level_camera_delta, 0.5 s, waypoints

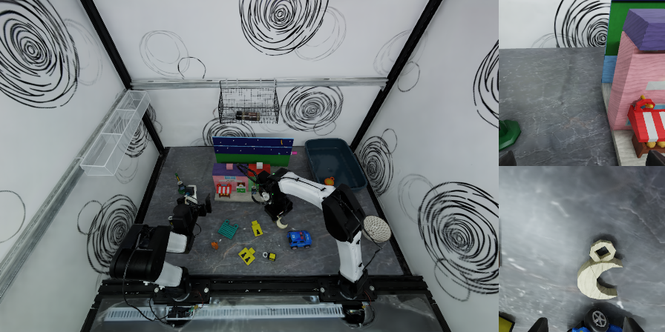R 126 822 395, 10 99 -12, 81 -1 59, 52. L -227 780 477, 7 24 97, 100 -1 -7, 89. Camera 890, 0 77 64, 100 0 0

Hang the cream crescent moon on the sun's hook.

R506546494499498501501 L500500500
